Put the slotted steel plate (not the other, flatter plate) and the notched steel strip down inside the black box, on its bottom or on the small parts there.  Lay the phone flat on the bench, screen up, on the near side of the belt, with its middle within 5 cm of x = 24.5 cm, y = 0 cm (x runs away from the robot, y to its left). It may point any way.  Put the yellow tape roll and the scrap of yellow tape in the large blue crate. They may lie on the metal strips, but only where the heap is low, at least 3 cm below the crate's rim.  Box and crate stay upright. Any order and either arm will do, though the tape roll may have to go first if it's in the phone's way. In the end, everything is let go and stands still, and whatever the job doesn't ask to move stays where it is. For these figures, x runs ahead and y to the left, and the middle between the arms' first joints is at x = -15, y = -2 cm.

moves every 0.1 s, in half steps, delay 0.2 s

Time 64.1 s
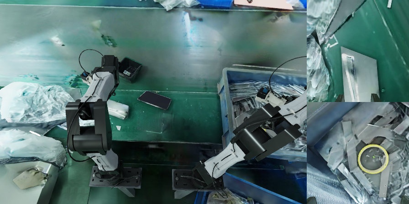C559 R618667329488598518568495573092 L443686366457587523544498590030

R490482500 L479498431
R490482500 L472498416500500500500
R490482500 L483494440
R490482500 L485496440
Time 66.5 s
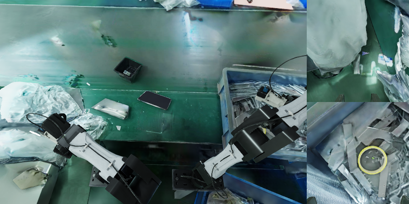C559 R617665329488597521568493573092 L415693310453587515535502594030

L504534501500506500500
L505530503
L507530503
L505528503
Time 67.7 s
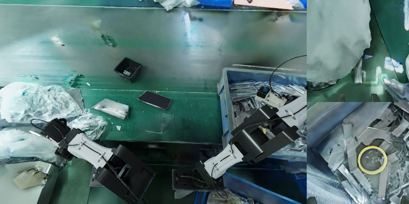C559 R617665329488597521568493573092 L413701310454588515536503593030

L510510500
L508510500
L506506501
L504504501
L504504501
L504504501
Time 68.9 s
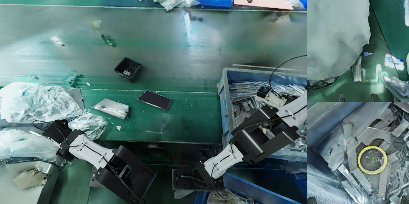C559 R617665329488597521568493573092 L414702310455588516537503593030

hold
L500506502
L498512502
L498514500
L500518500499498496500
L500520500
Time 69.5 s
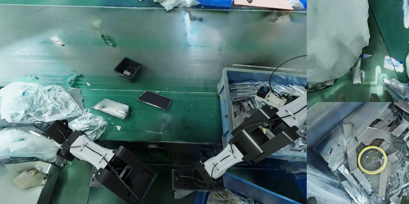C559 R617665329488597521568493573092 L414703310453587517537502593030

L500520498
L500520498
L500522498
L502522498499496496500
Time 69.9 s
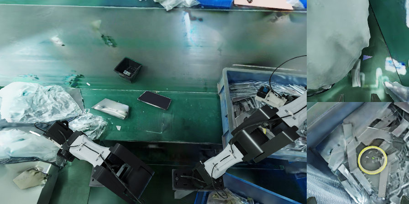C559 R617665329488597521568493573092 L413705311454587517537502593030

L500522498
L498520498
L498518498
L500520498
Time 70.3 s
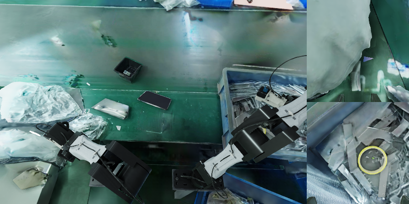C559 R617665329488597521568493573092 L413707311454587517537502593030

L500522498
L500522498
L501522496
L502522498
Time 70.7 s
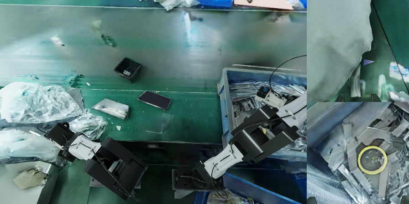C559 R617665329488597521568493573092 L412710311453587517537502593030

L504520497
L504522497
L504522497
L504520497
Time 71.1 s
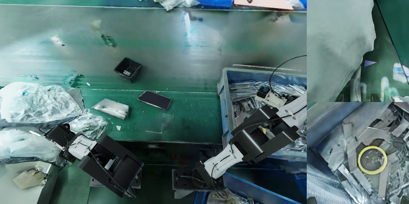C559 R617665329488597521568493573092 L411713311453587517537502593030

L505522495
L504522497
L505524495
L500500500500500500500
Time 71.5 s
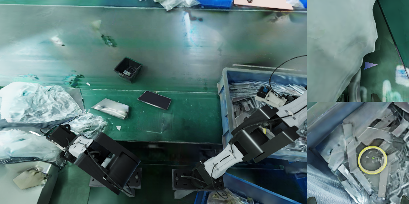C559 R617665329488597521568493573092 L411714312452586517537502593030

L500500500500500500500
hold
hold
hold
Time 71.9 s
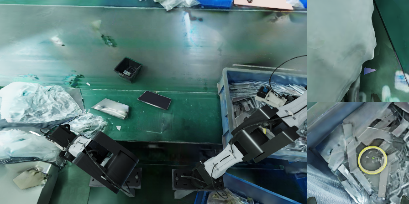C559 R617665329488597521568493573092 L410714312451585518537501593030

L502502500500500500470
L500502500500500500470
L500502500500500498487
L500500500500500498487
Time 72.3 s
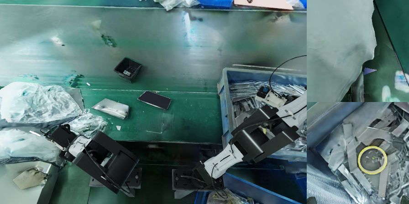C559 R617665329488597521568493573092 L410714312451585518537501593014

L500500500500500498487
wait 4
L525486501
L548470505
L559432519500502502490
L551400531503500507490
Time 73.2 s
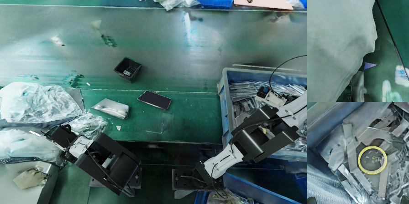C559 R617665329488597521568493573092 L415713312455587518539501592014

L535382558508498511490
L524378583512498512490
L522414585510496508490
L519442580509494504490
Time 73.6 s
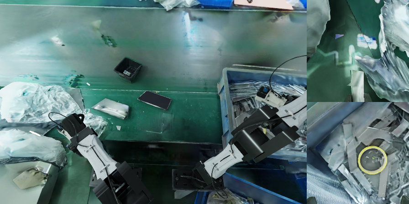C559 R617665329488597521568493573092 L427699320459588522548500588014

L520464574505492503490
L512474551505492503490
L511472557507494505490
L515474566507496505490
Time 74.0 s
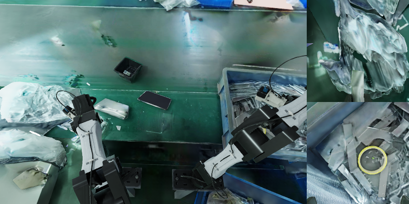C559 R617665329488597521568493573092 L432694333461589525552498586014

L520476584507500503490
L510478565507498505490
L510478565507498505490
L516476574509500504490
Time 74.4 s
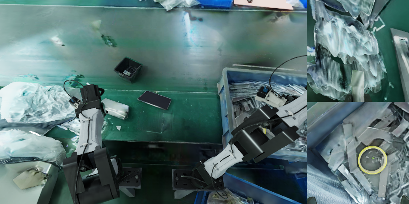C559 R617665329488597521568493573092 L437693343464589527554497584014

L523476589509504502490
L515478568509500502490
L517480568507500503490
L523480577508502500490
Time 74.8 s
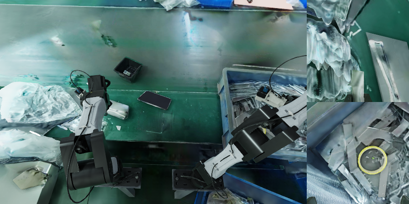C559 R617665329488597521568493573092 L441692353466589529557495582014

L529480590508506500490
L521484569508504500490
L524484571508504500490
L529484578506506499490
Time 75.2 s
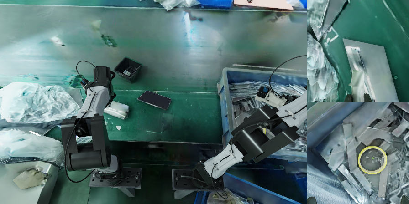C559 R617665329488597521568493573092 L444691364468589532560493579014

L536484593507508497490
L529486570506506497490
L531488569506506497490
L535488577506506497490
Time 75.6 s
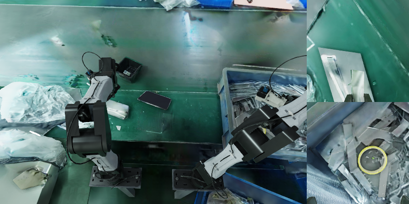C559 R617665329488597521568493573092 L448690375471589534564491577014

L541488588505508495490
L533492565504506497490
L533492565504506497490
L536490573503508495490
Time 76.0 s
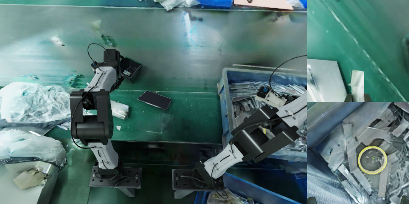C559 R617665329488597521568493573092 L452689386474589537566489574014

L543490588503510495490
L537494564503508495490
L537494566504508497490
L538494572503510495490
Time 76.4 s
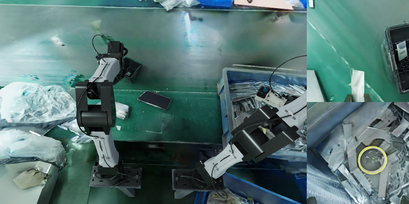C559 R617665329488597521568493573092 L457688397478589539569486571014

L545492587503512495490
L539498564502510498490
L541502564502510498490
L542502569502512498490
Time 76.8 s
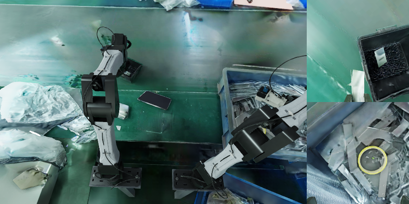C559 R617665329488597521568493573092 L461687408482590541571484568014

L547504585501514496490
L539508564500512498490
L538524560498510498490
L538538560495510497490
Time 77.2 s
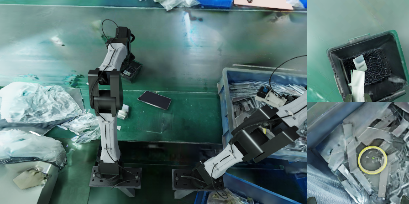C559 R617665329488597521568493573092 L466687419486590542574482565014

L541550566495512497490
L535544544496510499490
L527546523496508499490
L520540510496504501490
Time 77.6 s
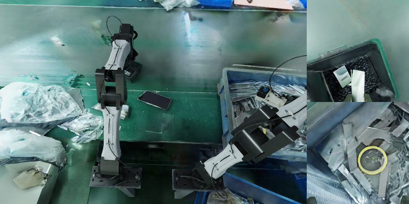C559 R617665329488597521568493573092 L470694429490591539576482562014

L516542509496504501490
L516546509
L516544509496502503490
L515540503494502503490
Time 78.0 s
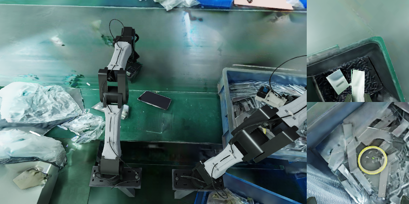C559 R617665329488597521568493573092 L470699429490592537577483562014

L514540501494502503490
L515534503
L513528504496502503490
L514532501
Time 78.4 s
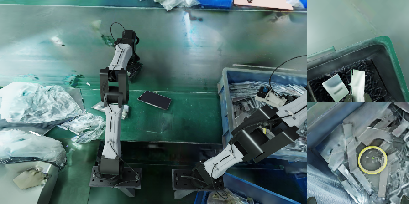C559 R617665329488597521568493573092 L471703430491593536577484562014

L514534501494502503490
L514528501
L513520504
L513514504
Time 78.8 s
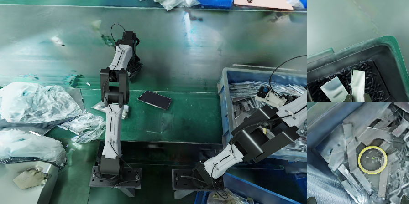C559 R617665329488597521568493573092 L471706430490594534577485562014

L515508503
L513508504
L513508504
L513508504
L513508504
L513508504
L515508503
L513508504
L511508504
L509508504
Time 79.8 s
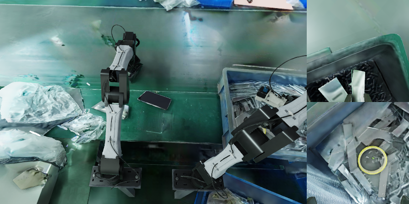C559 R617665329488597521568493573092 L471707430491594534577485562014

L507508503
L506508501
L506508501
L506508501
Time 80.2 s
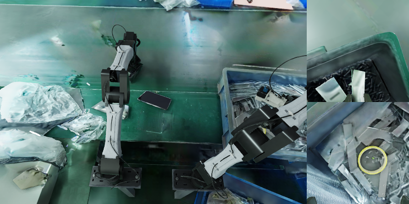C559 R617665329488597521568493573092 L472707430491594534577485562014

L506508501
L506508501
L506508501
L506508501
L506508501
L506508501
L506508501
L506508501
L504508501
L502506502
hold
L496498503
L496496503
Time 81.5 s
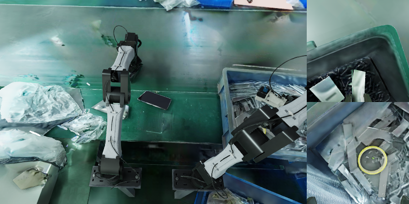C559 R617665329488597521568493573092 L473708430491594533578486561014

L496496501
L496498501
L496498499
L496510503
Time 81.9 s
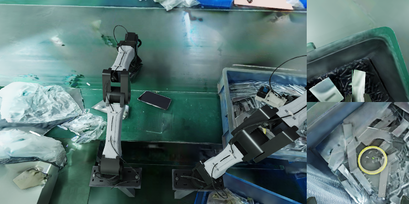C559 R617665329488597521568493573092 L473708430491594534578486561014

L497520505
L497520505500500502514
L496516503500500502509
L496508501500500502506
L496506499
L495506497
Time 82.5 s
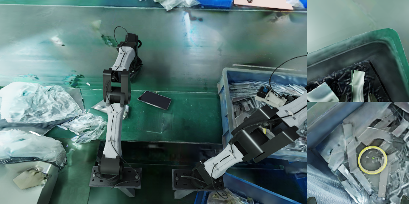C559 R617665329488597521568493573092 L473710431491594534578485561023

L497506496
L495506497
L496484499502500502500
L496460499506498501500
L496422503512498500500
L497384505518498501500
L496348491519496505540
L496352499521498504540
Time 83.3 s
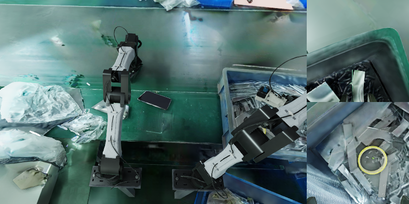C559 R617665329488597521568493573092 L473709430491594533578486561022

L496340489522496506540
L495370472512494508531
L493398461504492511520
L494412467504490509505
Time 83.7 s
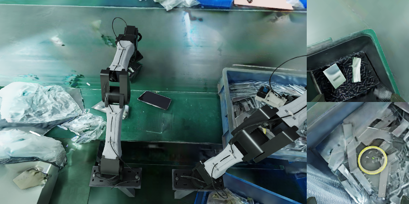C559 R617665329488597521568493573092 L473694426488593534578488561087

L492422471506490509500
L490426481509490506500
L489430484509492506500
L490434481509492504500
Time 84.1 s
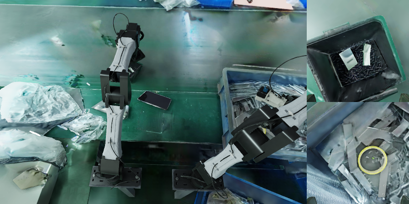C559 R617665329488597521568493573092 L473690421483594530577494563091

L493434483509494504500
L494434481509494504500
L494436481507494505500
L492440481507494505500
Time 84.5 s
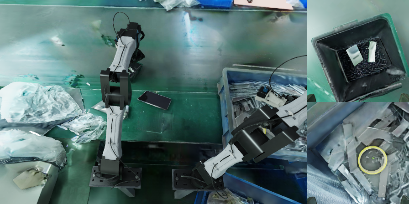C559 R617665329488597521568493573092 L472688419480594527577497564091

L494444489509494504500
L493444495513494502500
L493444497513494502500
L493444497512496500500
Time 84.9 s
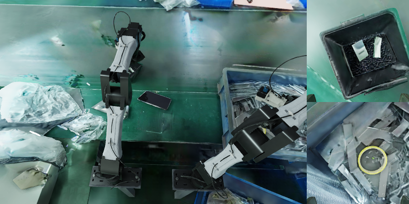C559 R617665329488597521568493573092 L472687416478594524576501565091

L494444499512496500500
L496444499512496500500
L496446499514496499500
L496452499512496500500
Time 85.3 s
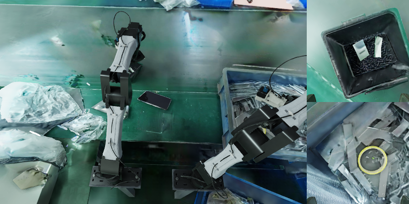C559 R617665329488597521568493573092 L472686416478594525576501565091

L495452497512496500500
L495454497510496500500
L495454495510496500500
L495454497510496500500
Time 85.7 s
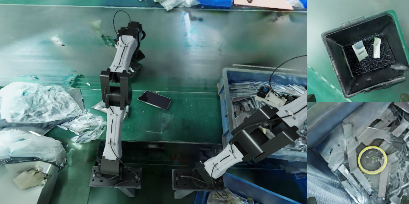C559 R617665329488597521568493573092 L472686416478594525576500565091

L495454497510496500500
L495454497510496500500
L495454497510496500500
L495454497510496500500
L495456497510496500500
L495468497508498500500
L497486496
L497506496
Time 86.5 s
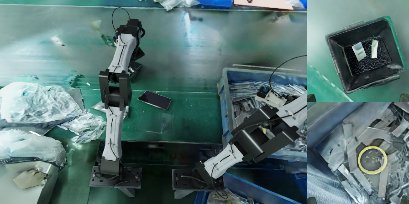C559 R617665329488597521568493573092 L472679416478593530575497566091

L498514498
L498514498
L498512500
L498512500
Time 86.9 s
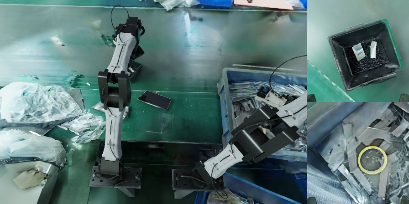C559 R617665329488597521568493573092 L472679416478593530575496566091

L498512500
L498512500
L498512500
L498512500
L498512500
L498512500
L500510498
L498508498
L498510498
L498508500
L498508498
L498506500
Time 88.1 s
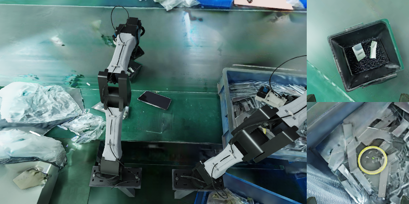C559 R617665329488597521568493573092 L472679416478593530575497566091

done
